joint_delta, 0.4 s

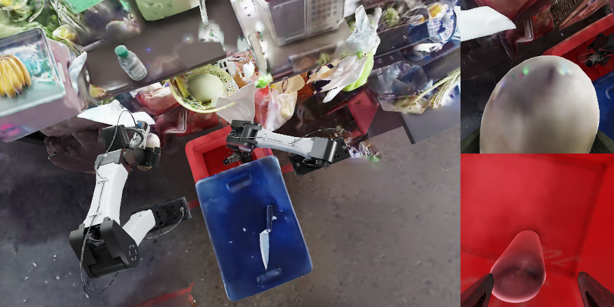R joints 52 202 98 22 -13 -48, 151 -55 -560, -9 24 -97, 98 20 -5, 92. L joints -5 76 37 -38 6 24, 236 271 -56, 21 -13 -97, -50 -87 0, 89. Camera 4 -1 867, 13 -1 -99, -35 -94 -4

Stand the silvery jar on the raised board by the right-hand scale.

R504557558479485463501 L500500500500500500481
